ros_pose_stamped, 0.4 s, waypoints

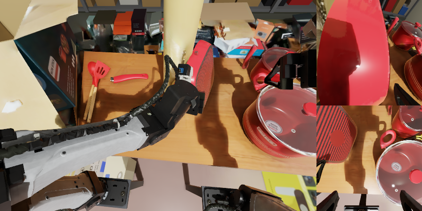R 272 -270 310, 45 0 -89, 2 -100 1, 93. L 327 -75 164, 77 -46 -45, -35 -88 31, 76. Camera 53 8 563, 47 7 -88, 7 -100 -4
right_pose: {position: {x: 0.2719, y: -0.2704, z: 0.3095}, orientation: {x: 0.973, y: 0.011, z: 0.232, w: 0.001}}
right_gripper: {position: 0.0932}
left_pose: {position: {x: 0.3266, y: -0.0752, z: 0.1638}, orientation: {x: 0.846, y: -0.079, z: 0.475, w: 0.228}}
left_gripper: {position: 0.0764}

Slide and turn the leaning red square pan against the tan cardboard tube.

right_pose: {position: {x: 0.2718, y: -0.2704, z: 0.3096}, orientation: {x: 0.973, y: 0.010, z: 0.232, w: 0.001}}
left_pose: {position: {x: 0.3311, y: -0.0750, z: 0.1728}, orientation: {x: 0.838, y: -0.071, z: 0.489, w: 0.229}}
left_gripper: {position: 0.0748}
